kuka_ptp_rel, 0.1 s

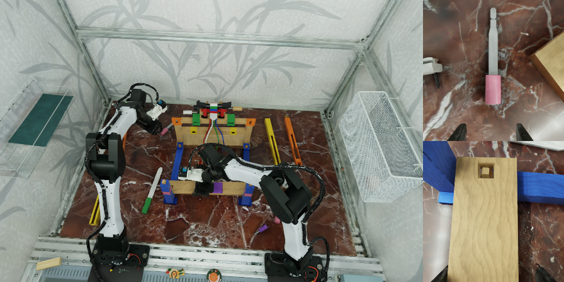R joints 45 114 74 -25 -24 -42, 266 64 41, -2 56 -82, 100 4 0, 72. L joints 1 128 108 -46 15 32, 526 264 70, 37 -25 -90, -56 -83 0, 43. Camera -155 -23 967, 57 3 -82, 6 -100 0

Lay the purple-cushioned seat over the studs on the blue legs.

R: PTP_REL {A1 -0.02, A2 0.03, A3 0.10, A4 -0.16, A5 0.00, A6 -0.29}
R: GRIP(72.3)
L: GRIP(43.0)
